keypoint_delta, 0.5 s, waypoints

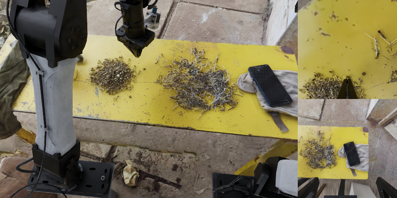R 302 245 323, 5 88 48, 99 1 -11, 95. L -62 510 475, -1 100 0, 81 1 -58, 3. Camera 551, -4 86 51, 100 5 0

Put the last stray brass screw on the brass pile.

R500500500 L434491453498500502506500498
